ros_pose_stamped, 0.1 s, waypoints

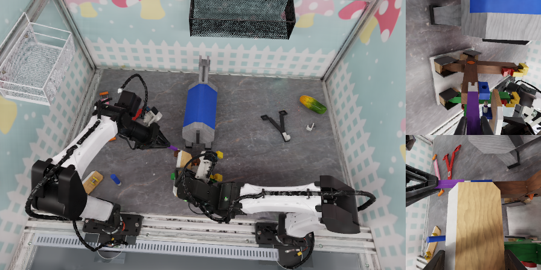R 146 54 162, 65 50 -57, -3 -74 -67, 56. L 244 130 172, 0 -71 -71, 0 -71 71, 12. Camera -145 -12 944, 49 2 -87, 6 -100 1
right_pose: {position: {x: 0.1462, y: 0.0540, z: 0.1622}, orientation: {x: -0.877, y: 0.137, z: -0.318, w: 0.334}}
right_gripper: {position: 0.0558}
left_pose: {position: {x: 0.2439, y: 0.1299, z: 0.1718}, orientation: {x: 0.923, y: 0.001, z: -0.001, w: 0.384}}
left_gripper: {position: 0.0122}

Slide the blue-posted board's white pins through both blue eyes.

right_pose: {position: {x: 0.1464, y: 0.0540, z: 0.1618}, orientation: {x: -0.877, y: 0.137, z: -0.318, w: 0.334}}
right_gripper: {position: 0.0150}
left_pose: {position: {x: 0.2461, y: 0.1321, z: 0.1714}, orientation: {x: 0.926, y: 0.009, z: 0.009, w: 0.378}}
left_gripper: {position: 0.0000}
